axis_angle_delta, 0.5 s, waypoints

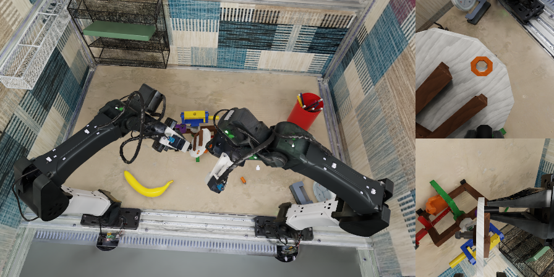R 140 -37 323, 35 55 -76, 10 78 61, 22. L 182 44 246, -10 -79 -61, -81 42 -41, 12. Camera -184 -28 946, 49 1 -87, 6 -100 2

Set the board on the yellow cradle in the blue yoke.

right position: 0.9 1.6 -2.4; rotation: 0.67 0.46 -0.58 0.1; gripper: 2.2
left position: 0.0 0.0 0.0; gripper: 0.0
